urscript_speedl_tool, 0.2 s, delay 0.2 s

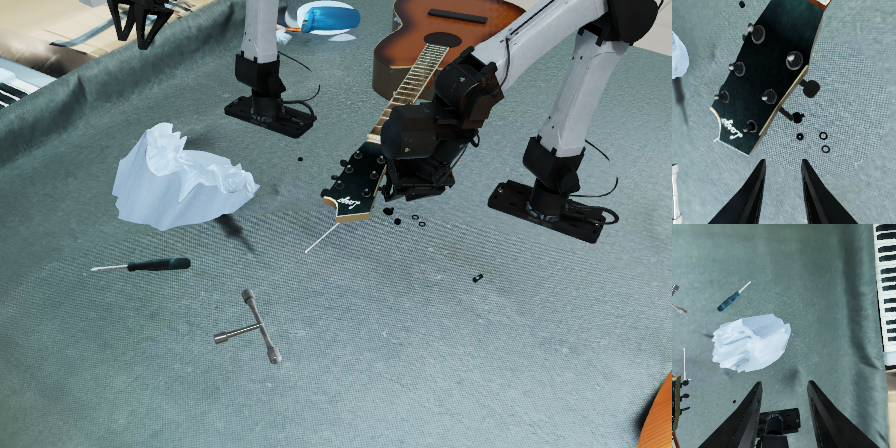R -331 432 960, -27 91 -31, -81 -3 59, 48. L 112 638 808, -33 89 31, 92 24 31, 39. Camera 716, 1 66 75, 100 -1 0

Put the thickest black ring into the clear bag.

speedl(in_tool([0.000, 0.000, 0.000, 0.00, -0.01, 0.02]), a=5) # right
rq_move(122) # right
speedl(in_tool([0.000, 0.000, 0.000, 0.00, 0.00, 0.00]), a=5) # left
rq_move(148) # left
